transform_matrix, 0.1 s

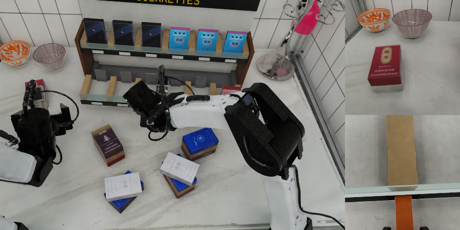R 393 -20 48, 65 -8 -75, -13 -99 0, 24. L 375 312 102, 92 28 -29, 26 -96 -10, 92. Camera -120 3 742, 59 -7 -80, -5 -100 5
right matrix: 0.748 -0.126 0.652 0.393 -0.094 -0.992 -0.085 -0.020 0.658 0.002 -0.753 0.048; gripper: 0.024
left matrix: 0.304 0.263 0.916 0.375 -0.013 -0.960 0.280 0.312 0.952 -0.097 -0.289 0.102; gripper: 0.092

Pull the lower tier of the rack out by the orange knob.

right matrix: 0.793 -0.083 0.603 0.374 -0.066 -0.997 -0.051 -0.018 0.605 0.000 -0.796 0.049; gripper: 0.013
